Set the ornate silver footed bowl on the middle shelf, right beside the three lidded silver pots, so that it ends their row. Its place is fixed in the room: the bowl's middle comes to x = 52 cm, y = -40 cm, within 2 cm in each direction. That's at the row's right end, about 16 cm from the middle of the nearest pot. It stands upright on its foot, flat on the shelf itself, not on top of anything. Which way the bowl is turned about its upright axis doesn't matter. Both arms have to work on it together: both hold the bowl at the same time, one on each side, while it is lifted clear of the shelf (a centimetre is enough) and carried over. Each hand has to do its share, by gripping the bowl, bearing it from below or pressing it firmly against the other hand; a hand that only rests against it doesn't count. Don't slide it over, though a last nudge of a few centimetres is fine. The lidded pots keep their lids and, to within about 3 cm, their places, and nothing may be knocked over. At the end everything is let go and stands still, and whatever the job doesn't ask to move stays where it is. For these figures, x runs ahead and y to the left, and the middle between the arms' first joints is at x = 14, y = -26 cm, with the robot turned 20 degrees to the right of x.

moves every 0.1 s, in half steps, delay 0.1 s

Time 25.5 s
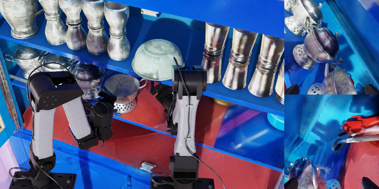C542 R517730514464508593555582514091 L459722493477501597556418514091

done
